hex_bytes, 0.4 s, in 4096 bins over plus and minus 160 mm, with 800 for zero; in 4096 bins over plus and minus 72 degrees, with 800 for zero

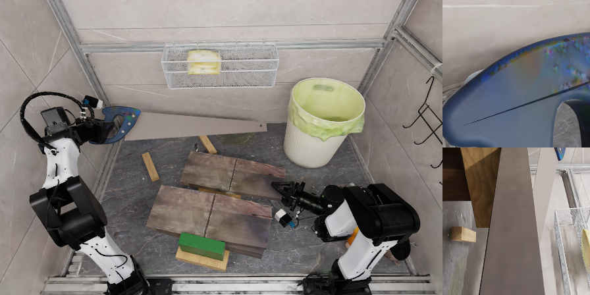R 171 727 428, -87 0 48, 1 -100 1, 19. L -418 599 616, 29 46 84, 94 4 -35, 27. Camera 876, -1 77 64, 100 2 0

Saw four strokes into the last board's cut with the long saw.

800800800800800800FFFDDA92B5D7724A25A44FFF
